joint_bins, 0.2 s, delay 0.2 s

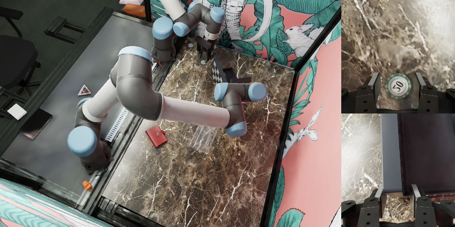R joints -211 -53 76 -108 -63 -99, 490 176 114, -30 35 -89, 80 59 -4, 28. L joints -134 -110 153 -132 -101 94, 252 404 59, -5 -19 -98, -96 29 0, 39. Camera 488 -523 1135, -20 42 -89, 90 44 0

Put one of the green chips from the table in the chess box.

128 128 128 128 128 128 85 126 129 128 127 132 126 128
